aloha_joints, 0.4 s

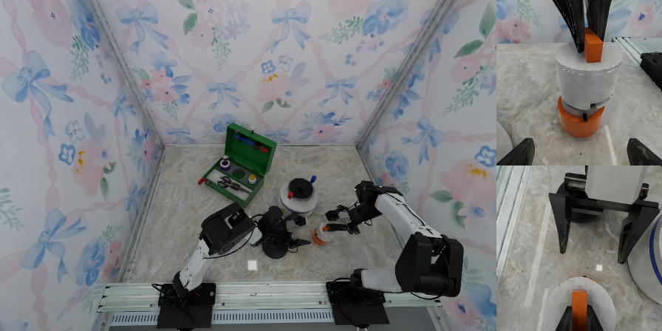R joints -8 82 55 -74 -37 -109, 201 -229 130, -8 61 -79, 99 13 0, 12. L joints -54 126 52 56 37 12, 211 -156 62, -5 -97 -24, -100 5 0, 83. Camera -94 95 902, 61 -2 -79, -1 -100 1
[-0.941, 2.206, 0.903, 0.973, 0.651, 0.209, 0.90, -0.137, 1.437, 0.963, -1.297, -0.642, -1.896, 0.13]

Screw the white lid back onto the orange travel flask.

[-0.941, 2.206, 0.903, 0.973, 0.651, 0.209, 0.91, -0.137, 1.452, 0.963, -1.272, -0.644, -1.893, 0.00]
